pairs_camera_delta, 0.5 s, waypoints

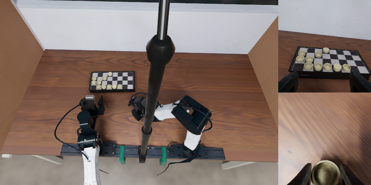R -27 113 1051, -47 3 88, 69 -61 39, 29. L -235 30 906, 3 -79 61, 99 -4 -10, 59. Camera 996, 1 -51 -86

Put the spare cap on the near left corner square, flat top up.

R: position x=-17 y=-44 z=-67 rotation rx=-14.0 ry=-15.8 rz=+8.0 grip=-5 | L: position x=+27 y=-5 z=-51 rotation rx=+2.6 ry=+5.3 rz=+9.9 grip=-1
